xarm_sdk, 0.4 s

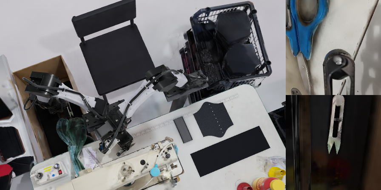R -185 -419 292, -10 13 -99, -8 99 14, 44. L 196 -173 550, 50 -1 -87, -83 -29 -48, 21. Camera 449 -188 2189, -27 11 -96, 37 93 0
right.set_servo_cartesian([-185.2, -418.8, 291.5, 172.2, -5.0, -174.6])
right.set_gripper_position(408)
left.set_servo_cartesian([195.6, -172.6, 550.3, -151.1, -8.7, -75.5])
left.set_gripper_position(193)

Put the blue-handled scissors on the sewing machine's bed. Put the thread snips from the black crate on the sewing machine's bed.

right.set_servo_cartesian([-206.0, -409.4, 199.9, 179.0, -4.2, -179.5])
right.set_gripper_position(414)
left.set_servo_cartesian([234.7, -208.7, 503.2, -154.1, -3.0, -92.1])
left.set_gripper_position(0)
